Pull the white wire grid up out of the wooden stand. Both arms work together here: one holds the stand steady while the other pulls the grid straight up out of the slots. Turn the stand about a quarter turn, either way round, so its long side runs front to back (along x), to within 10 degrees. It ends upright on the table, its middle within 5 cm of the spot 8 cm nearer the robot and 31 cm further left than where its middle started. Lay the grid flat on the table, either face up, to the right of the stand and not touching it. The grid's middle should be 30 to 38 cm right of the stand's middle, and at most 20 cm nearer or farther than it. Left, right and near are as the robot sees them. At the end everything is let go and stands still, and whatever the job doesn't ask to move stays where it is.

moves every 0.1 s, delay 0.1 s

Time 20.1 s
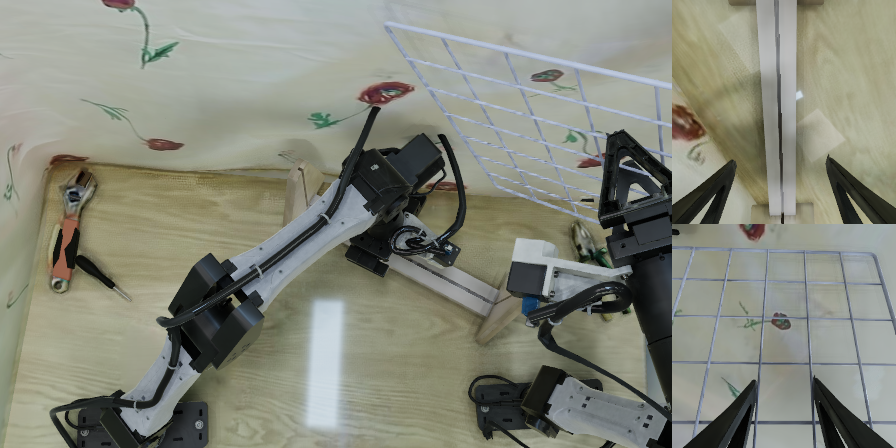C576 R556625294486517598452412509055 L521749302522597486450499414091

L504530497495498495500
L500528495495498498500
L500523496496498498500
L498522495496498500500
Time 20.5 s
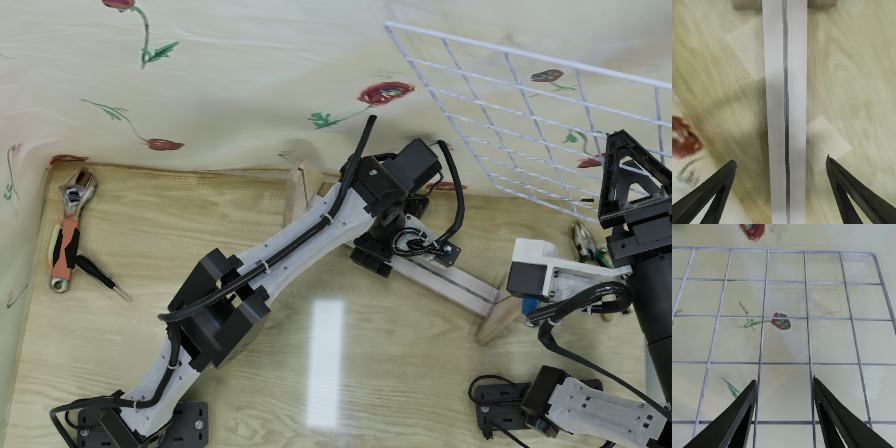C576 R556625294486517598452412509055 L524756303529595485450502414091

L497522494496498501500
L498520495497498502500
L497518495497498502500
L498518494497498502500
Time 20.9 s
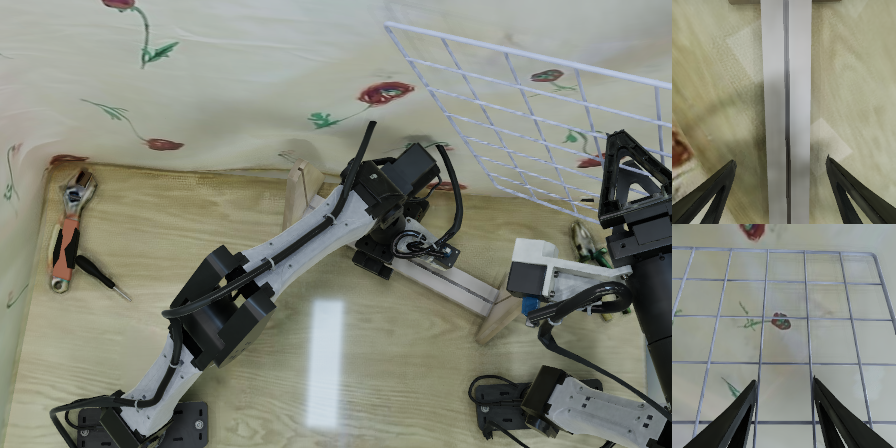C576 R556625294486517598452412509055 L525760302530594484450501413091

L498517494498498502500
L498517493498499502500
L497516493498499503500
L497513493498499503500
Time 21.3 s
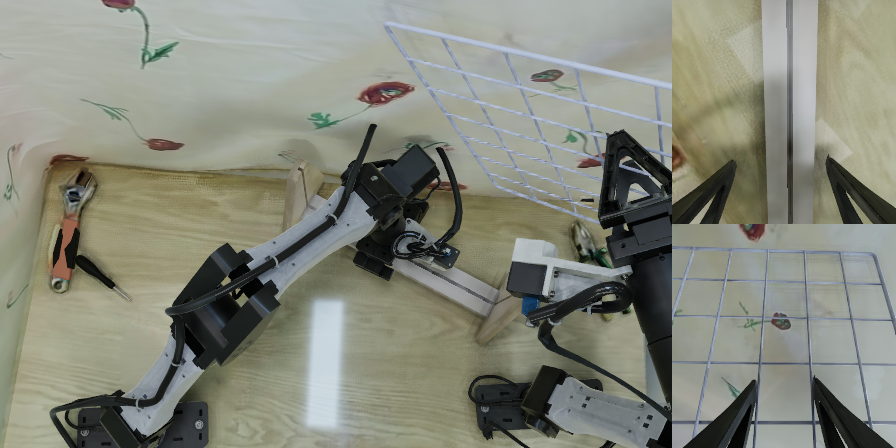C576 R556625294486517598452412509055 L526762302530594484451501413091

L497511494498499502500
L497509495
L497509495
L496509495
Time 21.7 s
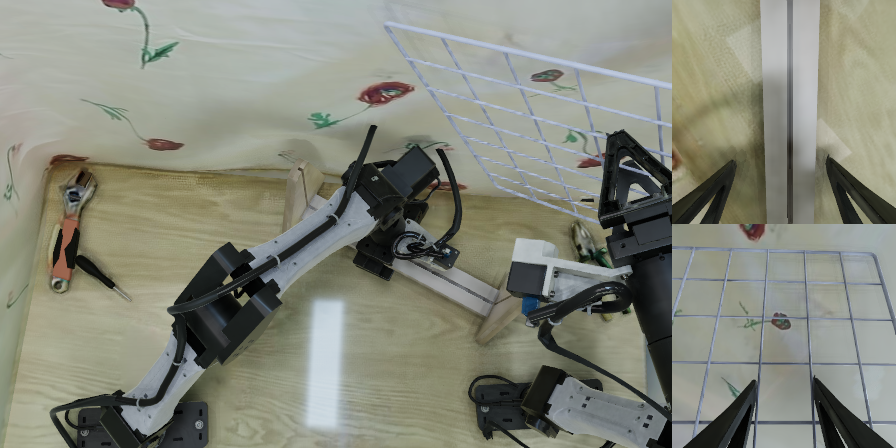C576 R556625294486517598452412509055 L526764302530594483451500413091

L497507495
L499504497
L500502498
hold
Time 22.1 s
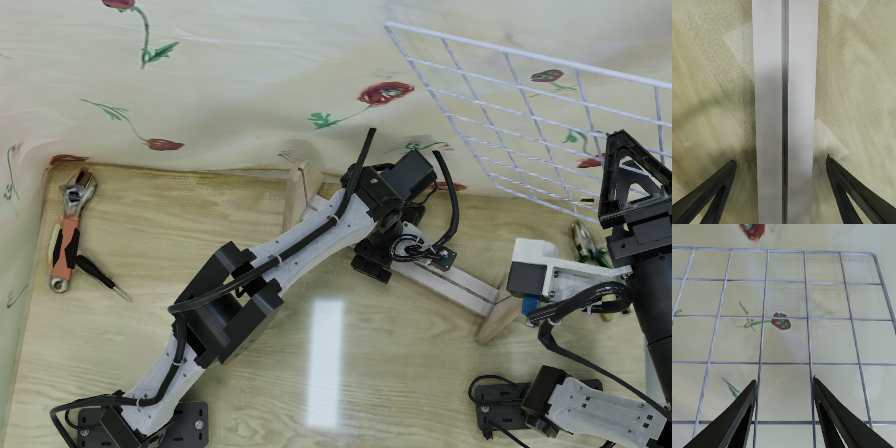C576 R556625294486517598452412509055 L525765301529594483452499412091

hold
hold
hold
hold
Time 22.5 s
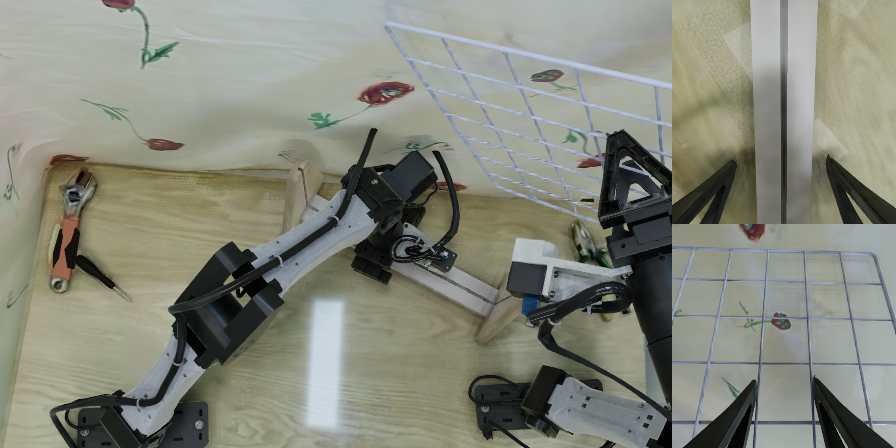C576 R556625294486517598452412509055 L525766301529594482452498413091

L500500500500500500460
L500500500500500500460
L500500500500500500460
L500499501500500500460
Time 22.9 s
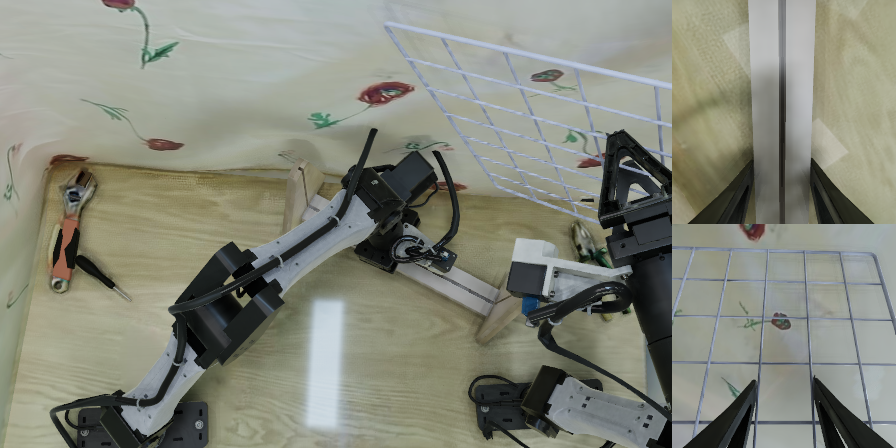C576 R556625294486517598452412509055 L525766301529594482452498413051

L500499501500500500460
L500499501500500500460
L500499501500500500460
hold
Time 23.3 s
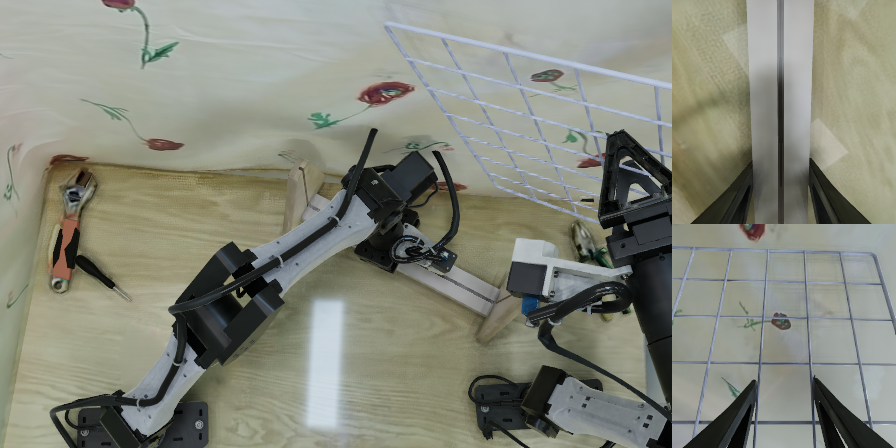C576 R556625294486517598452412509055 L525766301529594482452498413050

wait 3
L500488501
L500478501
L496469500501493499490
L493462502504487497490
L486464500504480497490
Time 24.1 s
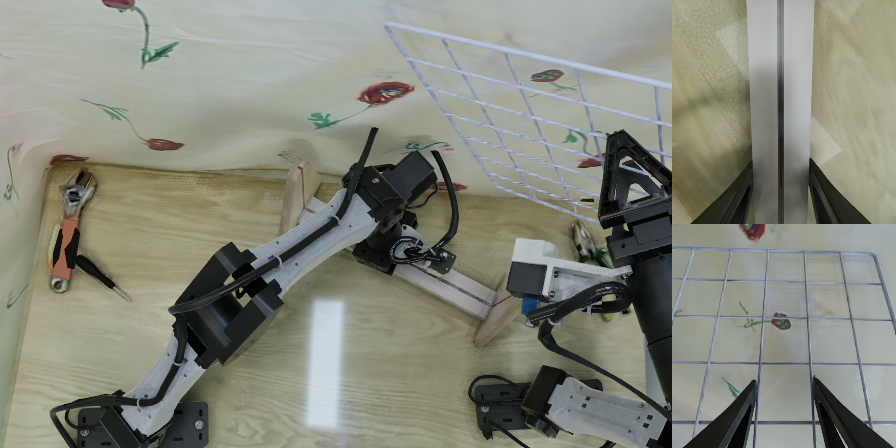C576 R556625294486517598452412509055 L523765299526594479453494412050

L481465499505475497490
L481467499505473497490
L480468498505472497490
L480470499505471496490
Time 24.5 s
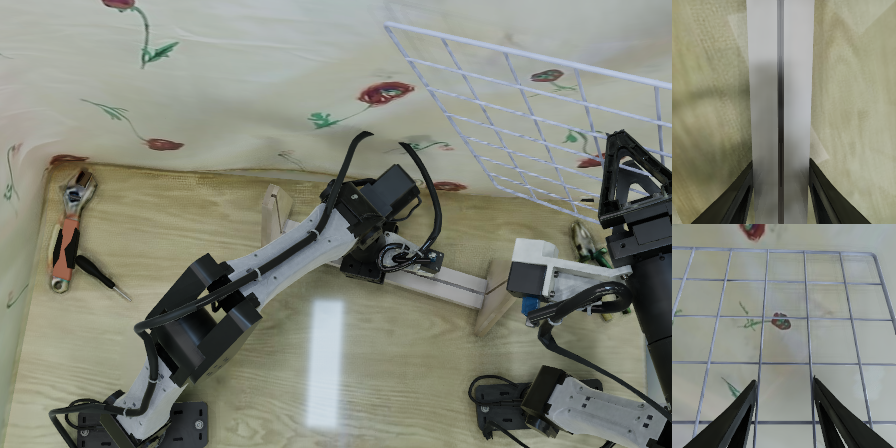C576 R556625294486517598452412509055 L516763296528595486473493404050

L479471499505471496490
L479472499505471496490
L479473500505471496490
L480474501506470496490
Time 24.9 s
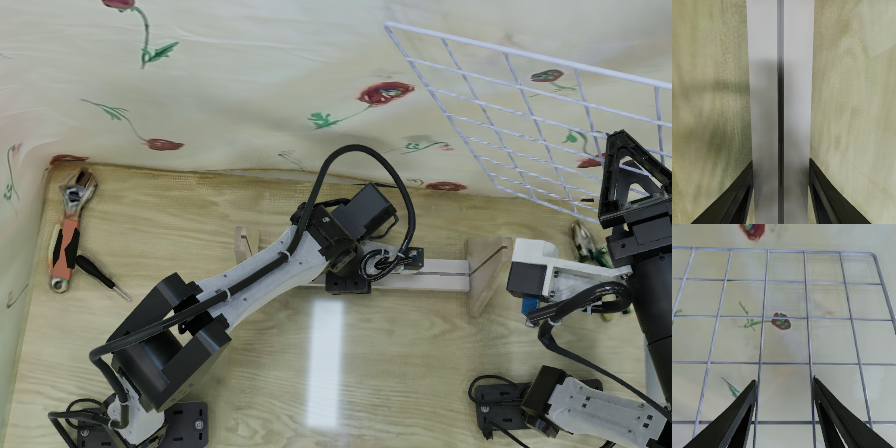C576 R556625294486517598452412509055 L508762292529595494500494400050

L479474501506470496490
L479475501506470497490
L479476501506470497490
L479477501507470496490
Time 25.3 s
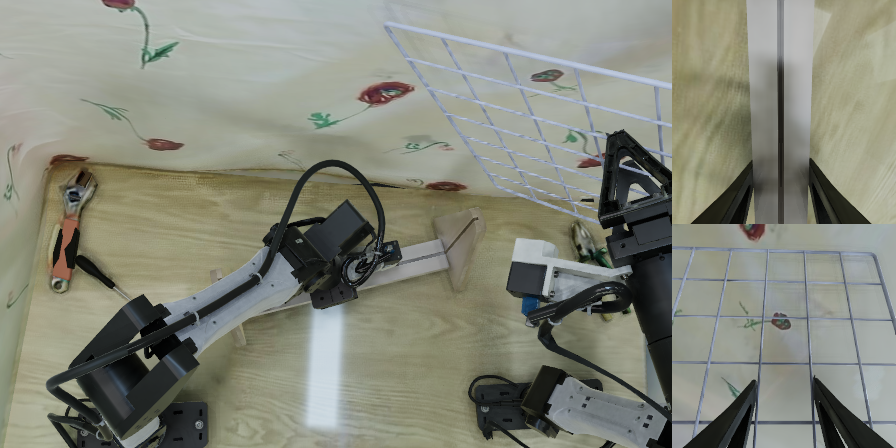C576 R556625294486517598452412509055 L500760290528596503528495404050

L479478501507470496490
L479479501507470496490
L479480502508470496490
L479480502508471497490
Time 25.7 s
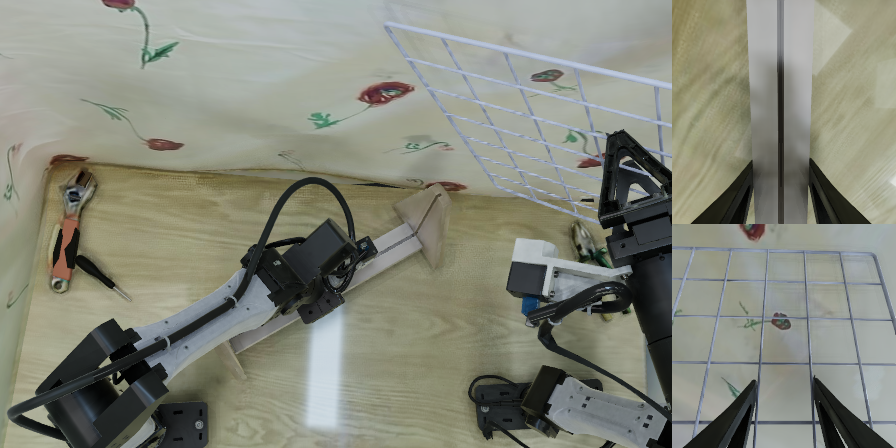C576 R556625294486517598452412509055 L492759286525596510553496415050

L478481503508470497490
L477481503508470497490
L475482502508470497490
R496510502497500503490 L475483502508470498490
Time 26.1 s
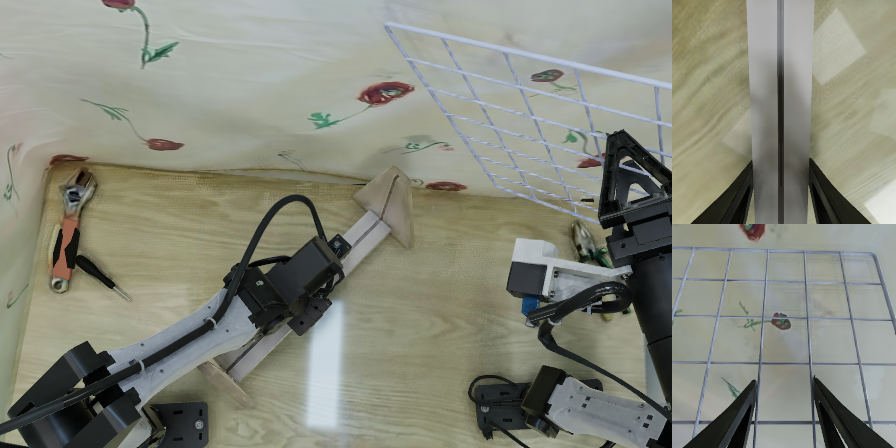C576 R556625294486517598452412509055 L485758283520596518573497432050

R492521503495499505490 L475484502508470498490
R487533504492498509490 L476485503508472498490
R486537504491497513490 L478485504508474498490
R488534502491496516490 L481485504508477498490
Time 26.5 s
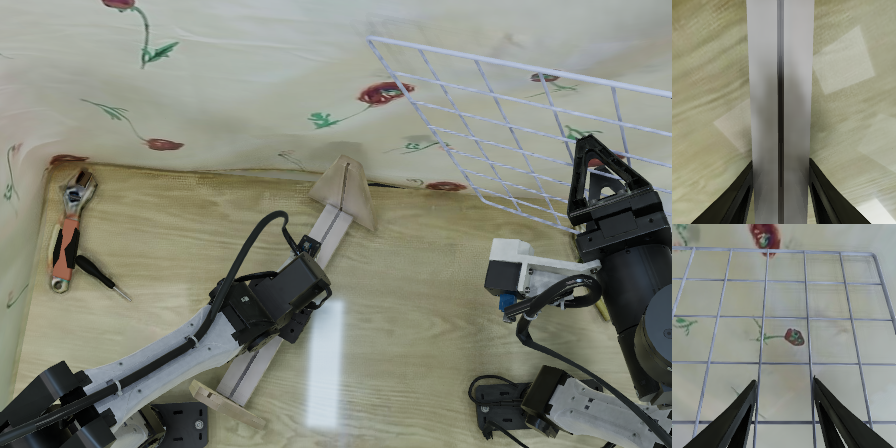C576 R553634296486524596453413515055 L478757280513597522588499453050

R489534501491495517490 L482486504509478498490
R488536502491494517490 L482486504509479498490
R487539502490493517490 L481487505509479499490
R488528500493493513490 L485487507509484499490
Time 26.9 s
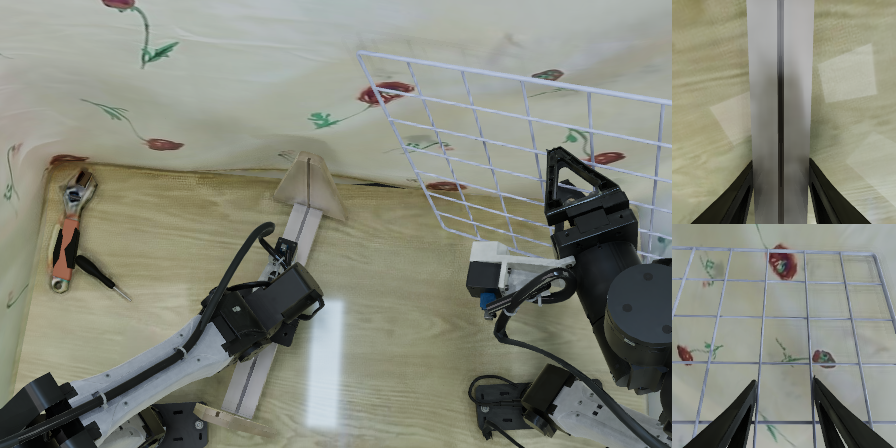C576 R551647298481532593464410524055 L473757278507597525596500472050

R487527500493492513490 L485487506509484499490
R487529502492492514490 L484487505508484499490
R488537503491491515490 L481488504508482499490
R487527500493491513490 L485488506509485499490
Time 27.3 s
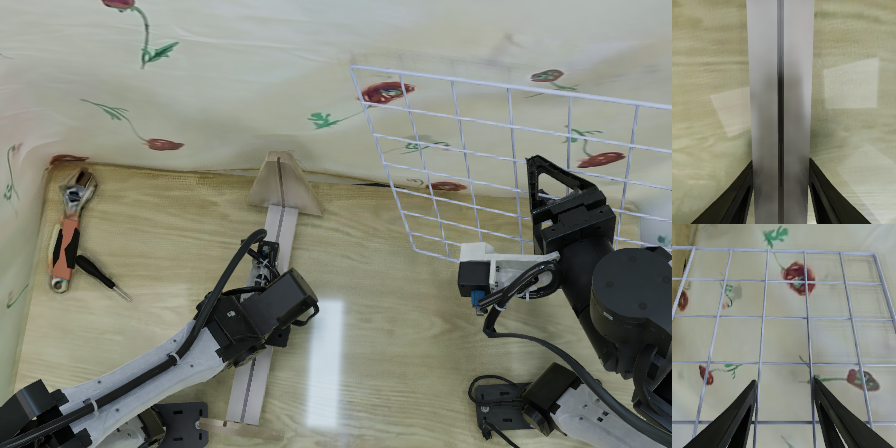C576 R549659300475538589472409531055 L469756277503597525599501486050

R485526499492491513490 L484488506509485499490
R485527500492491514490 L483488506509484499490
R487534502490491515490 L480489504509482500490
R488525500492492512490 L484489506509485500490
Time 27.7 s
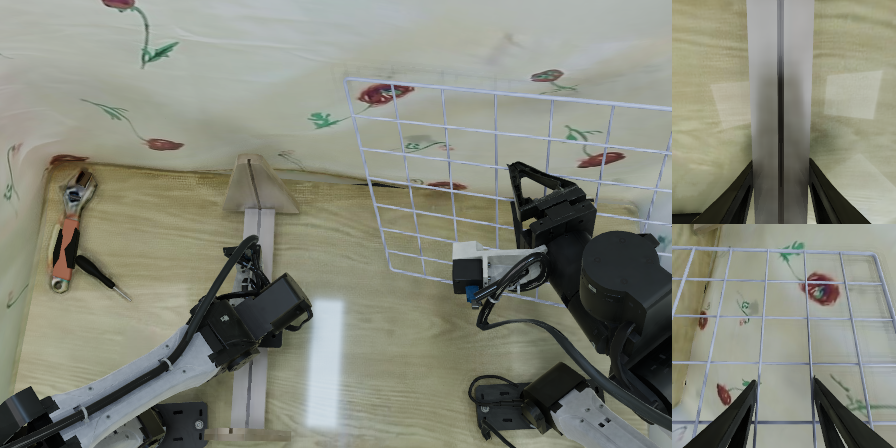C576 R547671302468544584479411540055 L465756275499597525600501500050

R485524499492491512490 L486494507509487500490
R485524500492491514490 L487498508509488500490
R486532502490492514490 L485502507509488500490
R487523500492492512490 L488499509510491499490
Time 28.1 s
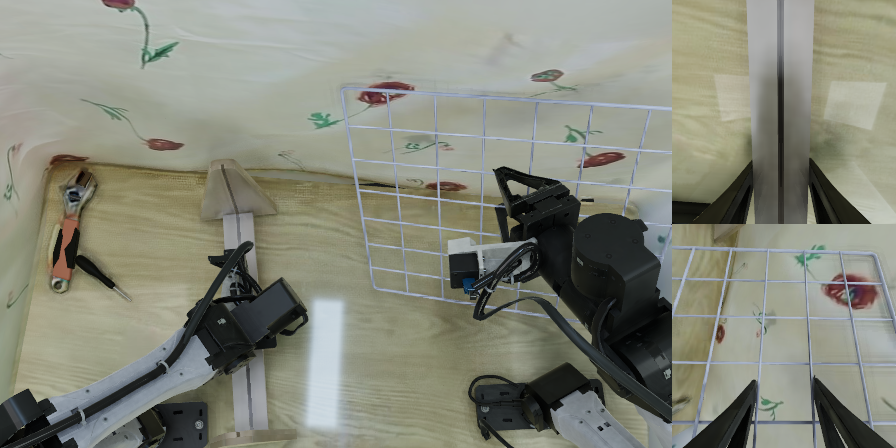C576 R546683304461550577485414549055 L462757274494597525599503511050

R486523499491492512490 L491501511510494499490
R486525501490492512490 L493503512510496499490
R485533503487492513490 L493506512509497500490
R486523501490493511490 L492503511508498501490
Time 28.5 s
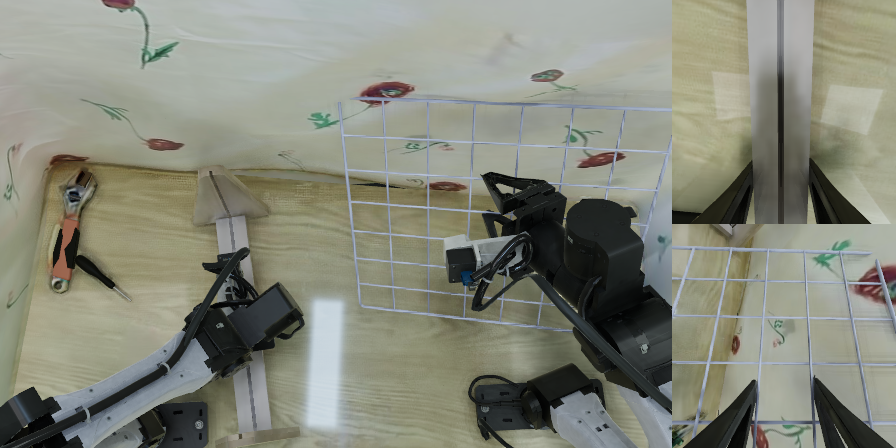C576 R545694306455556570490419558055 L461761273495596526599501516050

R486523501490493511490 L491505511507498502490
R486524502489494511490 L491507511507498502490
R486531504486494511490 L490510510507498503490
R486537504483494511490 L489507508505498504490
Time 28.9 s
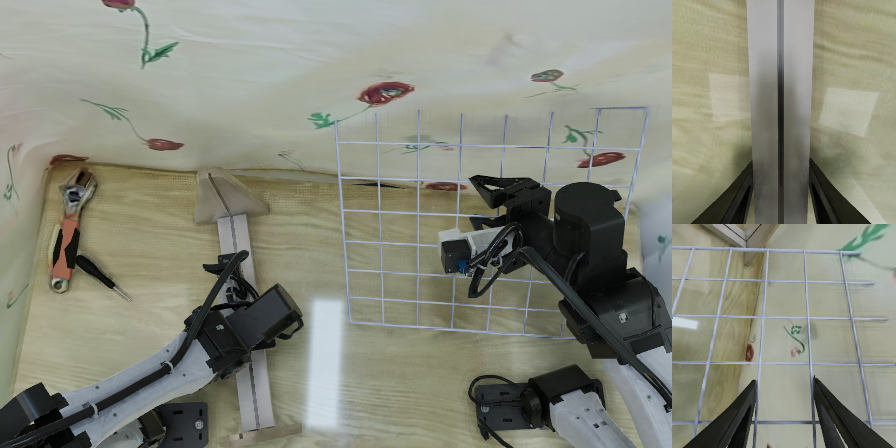C576 R543705308450561561492427567055 L461764275497596529599498516050

R486536504483494512490 L488504505504498504490
R486531503485494511490 L489502503503498503490
R486531502484494511490 L489501503502498503490
R486531502482495511490 L490501503502499503490
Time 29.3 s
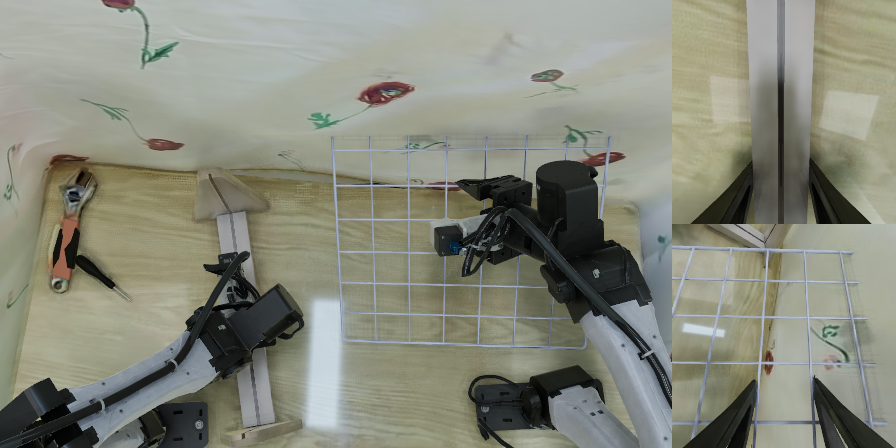C576 R542720310446569548494440580055 L461765276496595531599499517050

R487527502484495511490 L490501502502499503490
R487528502483496511490 L491500502502499502490
R486529503482496511490 L494500502
R487524502484496510490 L496499501
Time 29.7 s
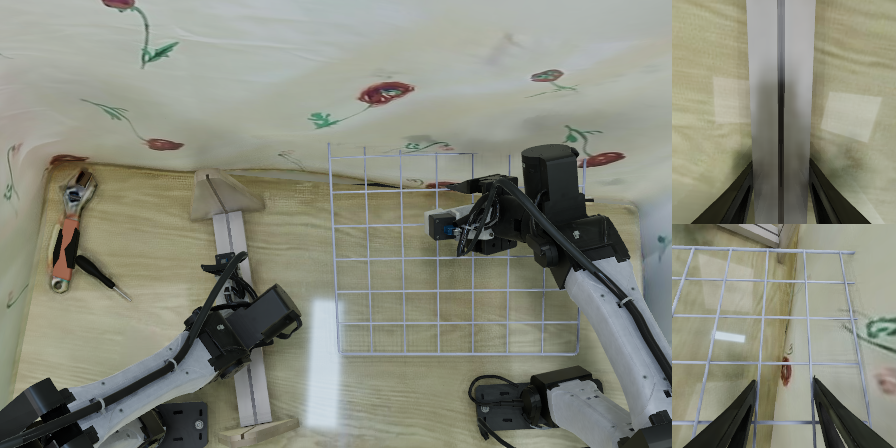C576 R540732312444576533494456590055 L459765276494595532598500517050

R486523503483497511490 L497499501
R486520507483497511490 L498499501
R486512508487497511490 L498499501
R486512509486497511490 L499499501
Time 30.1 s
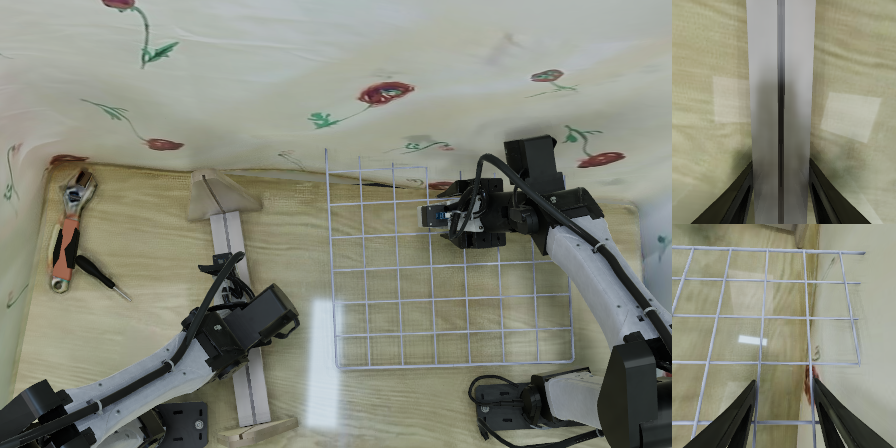C576 R539746312443580516494477597055 L459765276494595532598500518050

R486514509485497511490
R486510509487497510490
R488510503491498510490
R488507500495498510490
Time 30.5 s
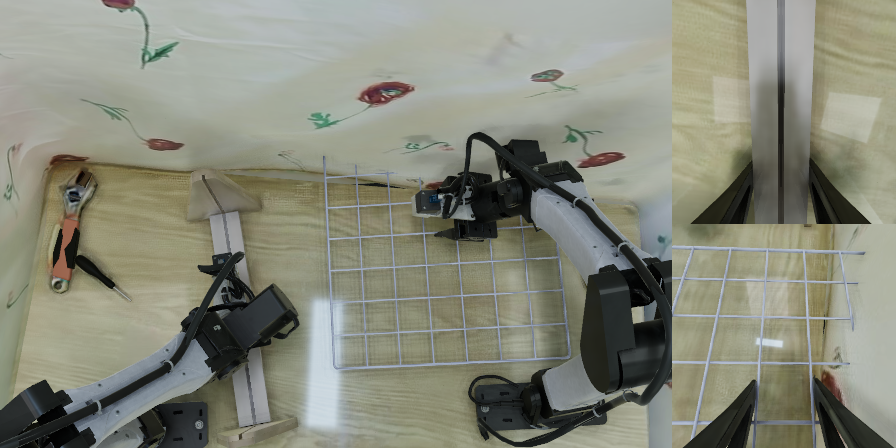C576 R538755314442581502494493600055 L459765276494595532598500518050

R488508499496498510490
R489509498496499509490
R490505496496499509490
R491504493496499509490
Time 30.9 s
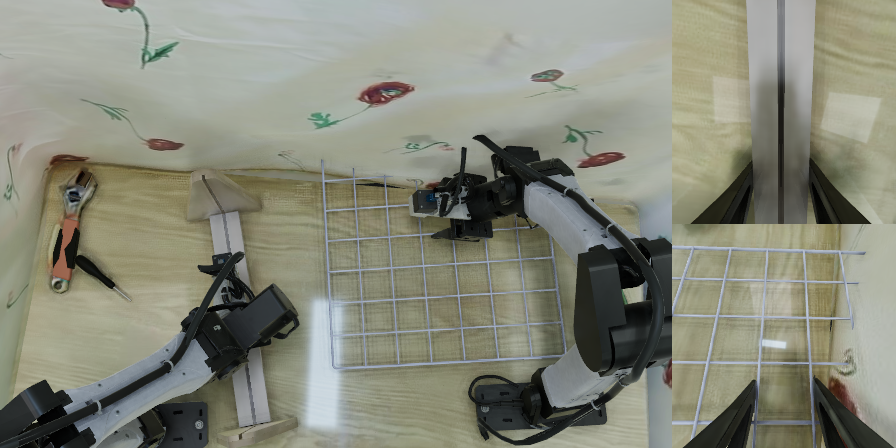C576 R538760315441581500494496600055 L459765276494595532598500518050

R491503491496499509490
R491504491496499508490
R491504490496499508490
R491504491497499508490
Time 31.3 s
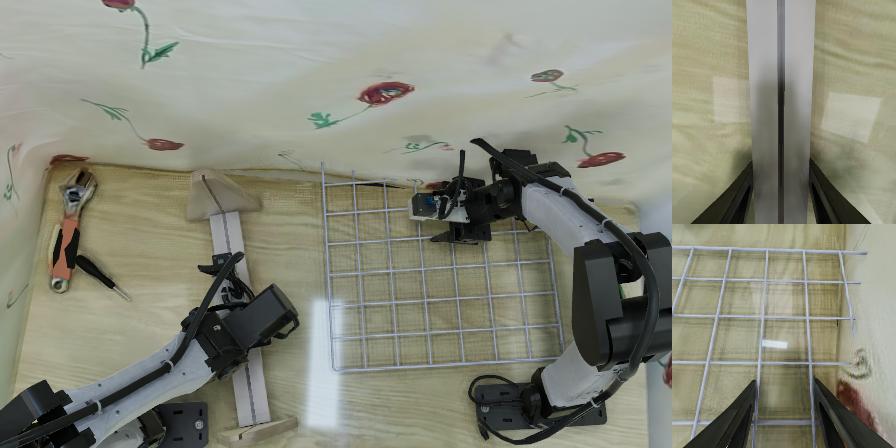C576 R538763314441581499493497600055 L459765276494595532598500518050

R491504490497499508490
R491502491497499508490
R492500493497499507490
R493499494497499506490
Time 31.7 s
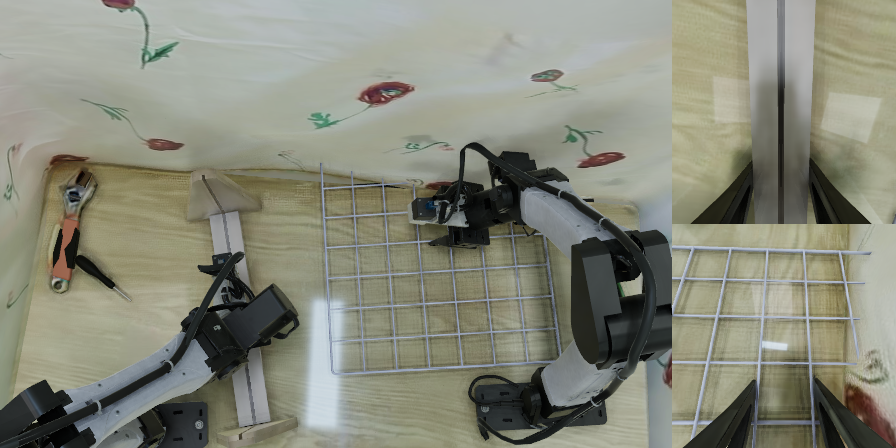C576 R537765313439580499493497600055 L459765276494595532598500518050

R493498495497499506490
R493498495497499506490
R493498495497499506490
R493497496498499506490
R494496496498499506490
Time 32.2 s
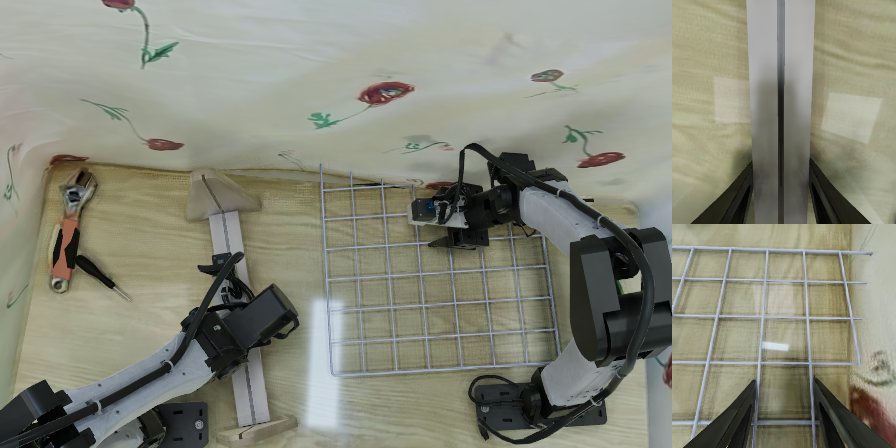C576 R537765312438579497493498600055 L458765276494595532598501518050

R495497497499500504490
R497499498
hold
hold
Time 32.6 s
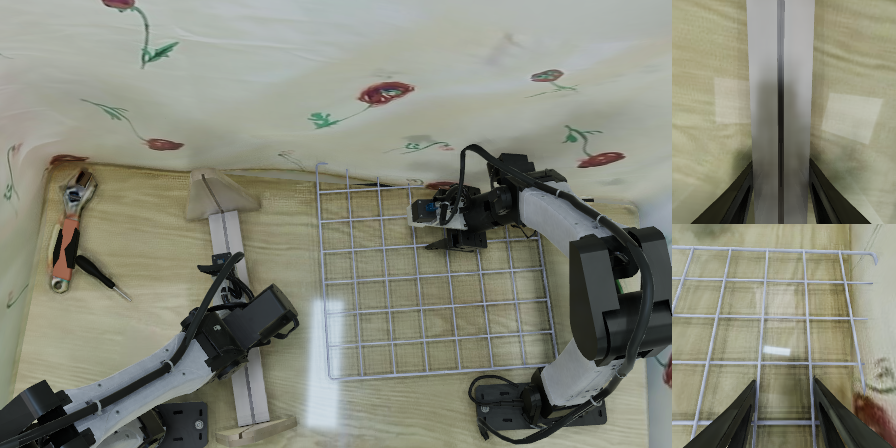C576 R536765311435576496493499600055 L458765276493594532598501518050

hold
hold
hold
hold
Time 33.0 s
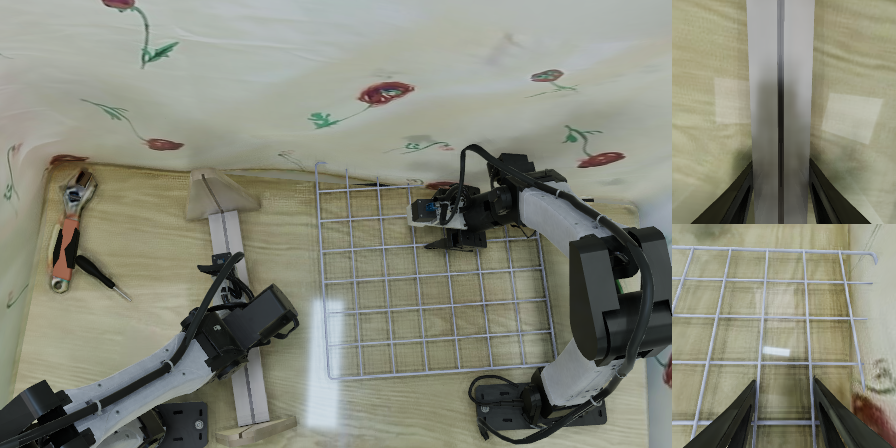C576 R535764311435576496493499600055 L458765276493594532598501518050

hold
R501500500500500500524 L501500500500500500527
R501500500500500500524 L501500500500500500527
R501500500500500500520 L501500500500500500523
R503501500 L504502496497500498500
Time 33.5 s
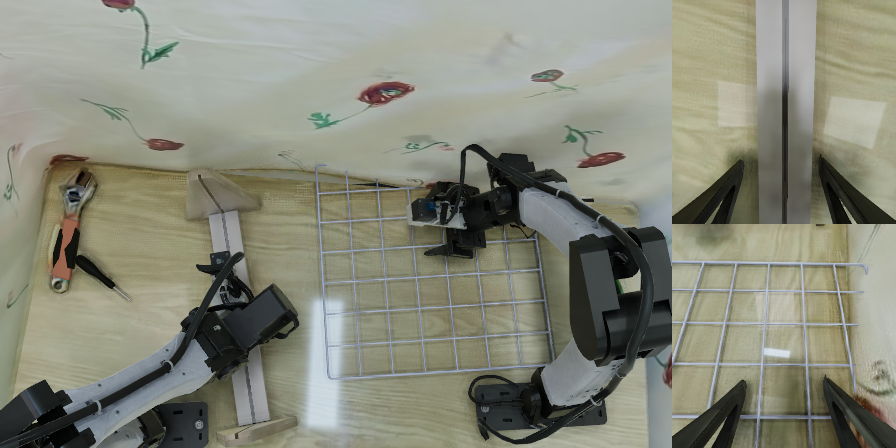C576 R535764311434575496493499600077 L457765278491593535598503518075

R503502500 L505502495496500497500
R503502501 L505502495496500497500
R503502501 L505502495496500497500
R503502500 L504502496497500497500
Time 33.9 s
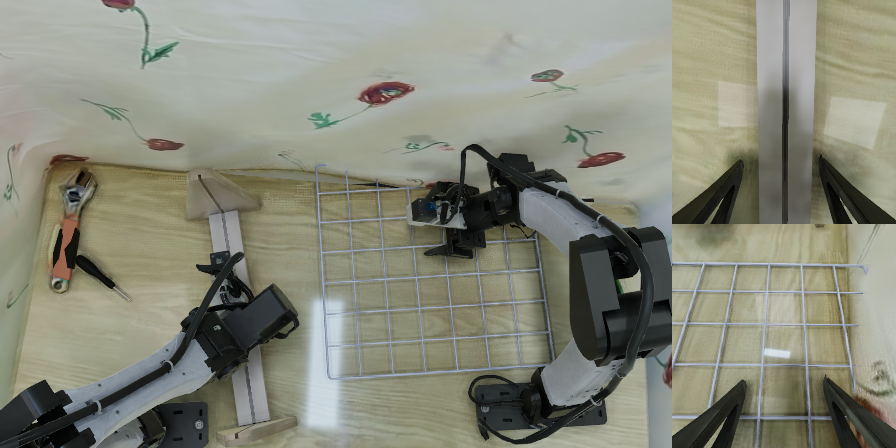C576 R535764311434575496493499600078 L457765277491593535598503518076

R513490500 L503486497498500498500
R522477500 L502470498
R524456505503499499500 L507448503501500497500
R520439515509497500500 L512436509503500495500
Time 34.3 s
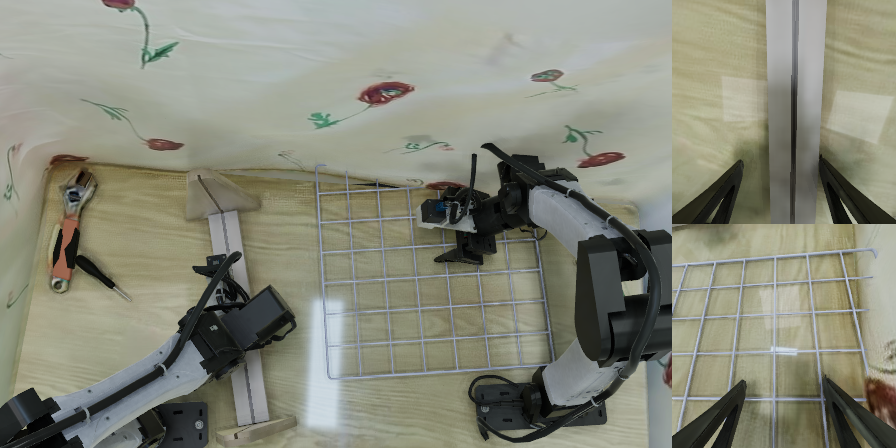C576 R540762308435576491496508600078 L455760274489595530598506518076

R514434517511496501500 L511436509504499495500
R510438514511496501500 L509441507504500495500
R504460511509497500500 L508462506503500496500
R501477510508497500500 L507480506503500496500
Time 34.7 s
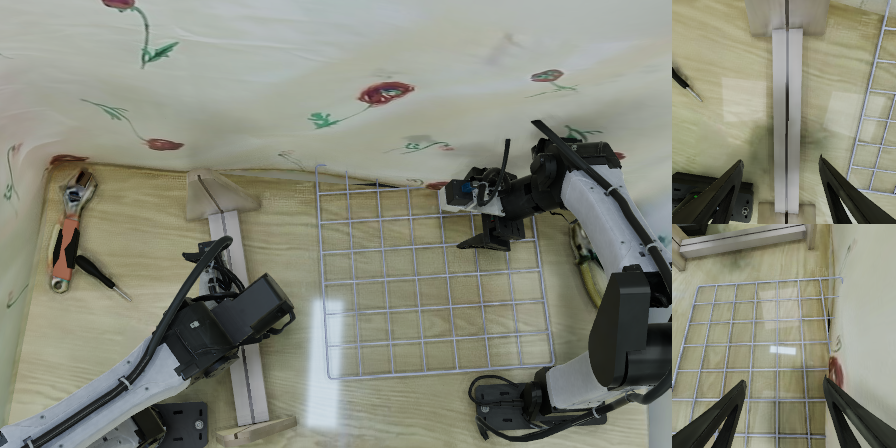C576 R545743310435576494495504600078 L457741275491595531598503518076

R500489506505498500500 L504493504
R500492505504498500500 L503495503
R500492505504498500500 L502495502
R500492505504498500500 L502495502
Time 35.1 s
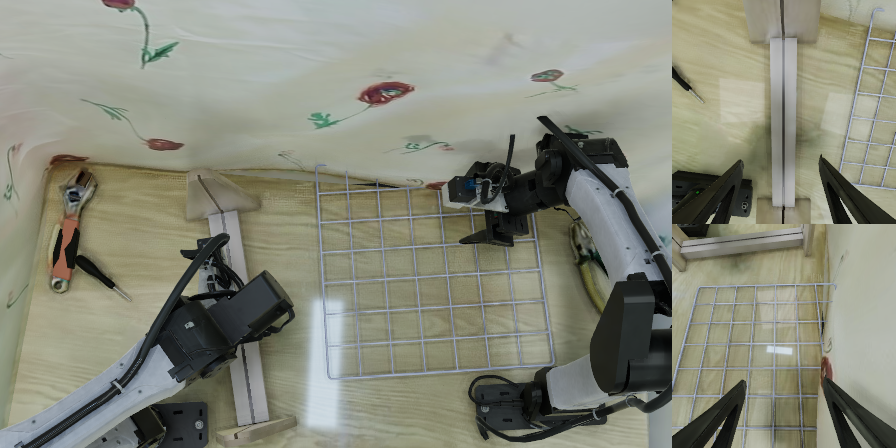C576 R545741311435576495494502600078 L458739276493595532598502518076

R500494504504499500500 L502495502
R500496502 L502496502
R500497501 L501498502
R500498501
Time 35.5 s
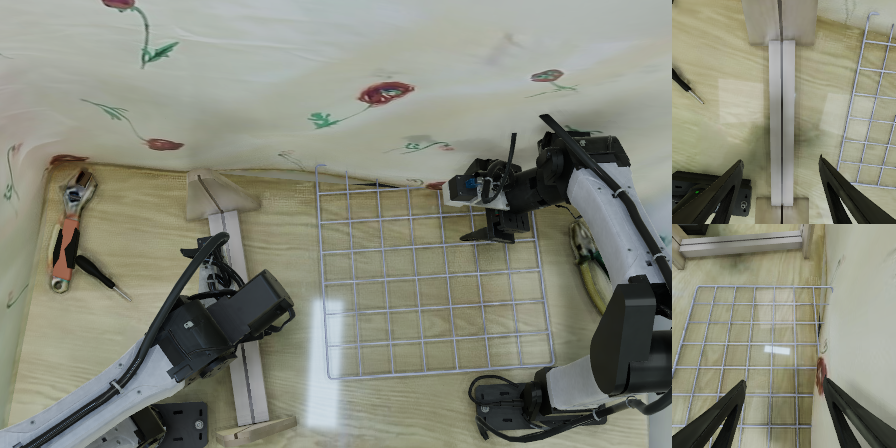C576 R545740312435576496493499600078 L459738276493594532598501518076

hold
hold
hold
hold
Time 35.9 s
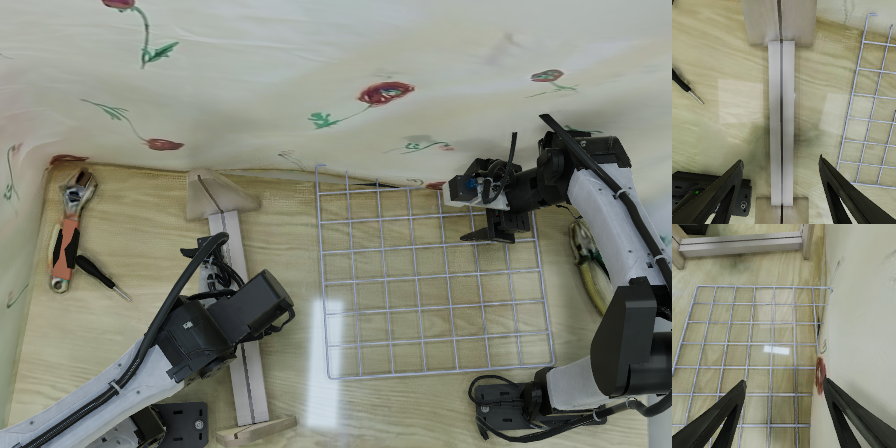C576 R545739312435576496493499600078 L459738276493594532598501518076

hold
hold
hold
hold
